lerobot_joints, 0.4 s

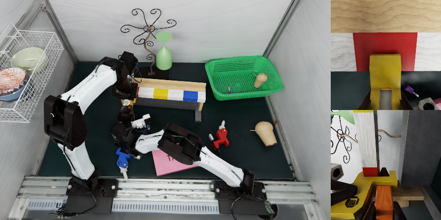R joints 70 150 100 52 74 89, 343 177 114, 100 -7 1, 1 0 -100, 21. L joints -22 104 93 -68 -4 -17, 360 176 163, 20 -2 -98, -8 -100 0, 32. Camera -153 -1 861, 54 1 -84, 2 -100 0
{"right_j1.pos": 70.4, "right_j2.pos": 150.3, "right_j3.pos": 99.7, "right_j4.pos": 52.5, "right_j5.pos": 74.2, "right_j6.pos": 89.1, "right_grip.pos": 23, "left_j1.pos": -22.2, "left_j2.pos": 104.0, "left_j3.pos": 93.1, "left_j4.pos": -67.8, "left_j5.pos": -3.7, "left_j6.pos": -17.1, "left_grip.pos": 34}

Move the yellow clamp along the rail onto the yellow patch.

{"right_j1.pos": 73.9, "right_j2.pos": 149.1, "right_j3.pos": 97.8, "right_j4.pos": 51.9, "right_j5.pos": 77.0, "right_j6.pos": 90.2, "right_grip.pos": 0, "left_j1.pos": -21.8, "left_j2.pos": 104.5, "left_j3.pos": 94.0, "left_j4.pos": -61.7, "left_j5.pos": -5.0, "left_j6.pos": -17.0, "left_grip.pos": 0}
